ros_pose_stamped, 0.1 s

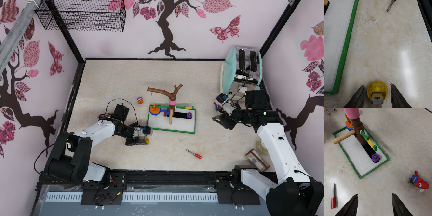R 258 -213 179, 43 51 -74, 76 -65 -1, 51. L 191 123 45, -4 -70 -71, -100 6 0, 38. Camera -120 42 918, 49 0 -87, 0 -100 0
right_pose: {position: {x: 0.2582, y: -0.2130, z: 0.1789}, orientation: {x: -0.847, y: -0.392, z: -0.325, w: 0.154}}
right_gripper: {position: 0.0509}
left_pose: {position: {x: 0.1911, y: 0.1230, z: 0.0453}, orientation: {x: 0.634, y: -0.674, z: 0.260, w: 0.277}}
left_gripper: {position: 0.0385}

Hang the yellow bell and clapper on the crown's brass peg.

right_pose: {position: {x: 0.2584, y: -0.2130, z: 0.1793}, orientation: {x: -0.847, y: -0.391, z: -0.325, w: 0.154}}
right_gripper: {position: 0.0516}
left_pose: {position: {x: 0.1912, y: 0.1230, z: 0.0453}, orientation: {x: 0.635, y: -0.673, z: 0.259, w: 0.278}}
left_gripper: {position: 0.0000}
